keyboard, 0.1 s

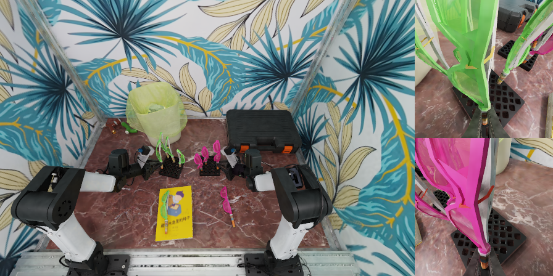R 65 729 418, -77 41 49, 59 15 80, 10. L -213 727 419, 76 39 52, 61 -14 -78, 9. Camera 793, 1 79 62, 100 -1 0

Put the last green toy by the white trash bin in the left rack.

R> x10 L> r1 x9
